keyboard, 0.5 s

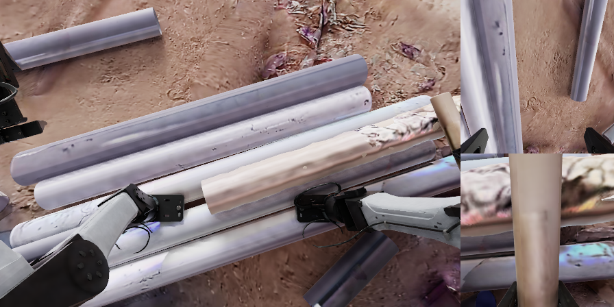R 527 495 88, -3 97 22, 98 -2 21, 37. L -358 359 161, -19 93 32, -27 -36 89, 95. Camera 707, -1 99 17, 100 1 0

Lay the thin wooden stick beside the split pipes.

R> a31 r1 w47 q10 x17
